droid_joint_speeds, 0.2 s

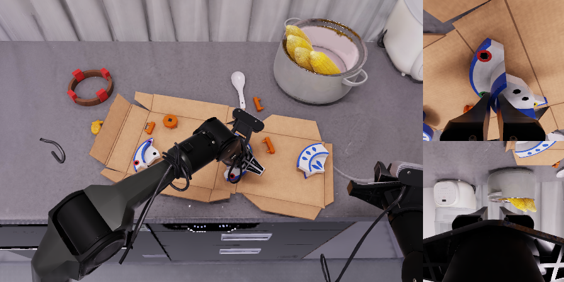R joints -14 33 -31 6 26 -7, 230 -347 201, 90 -20 -40, 22 98 0, 17. L joints -49 121 -102 3 52 -11, 343 -83 56, 32 -27 -91, 64 76 0, 7. Camera -8 -2 711, 52 -2 -85, -3 -100 0

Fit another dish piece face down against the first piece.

[0.00, 0.00, 0.00, 0.00, 0.00, 0.00, 0.82, 0.01, 0.01, -0.04, -0.02, 0.03, 0.02, 1.00]
